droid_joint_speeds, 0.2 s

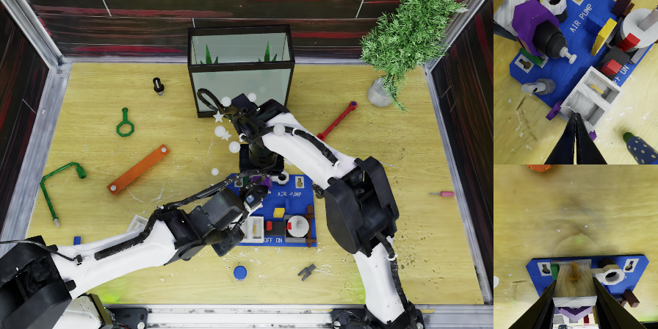R joints 36 130 108 -68 0 37, 352 -48 53, 0 -1 -100, -2 -100 1, 48. L joints -55 91 47 -18 -2 0, 213 19 48, 30 -36 -89, -80 -60 -3, 0. Camera 4 -5 857, 42 -1 -91, 0 -100 1

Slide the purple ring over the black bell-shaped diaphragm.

[0.01, 0.00, -0.01, 0.01, 0.00, 0.02, 0.33, 0.00, 0.01, 0.01, 0.00, 0.00, 0.00, 1.00]
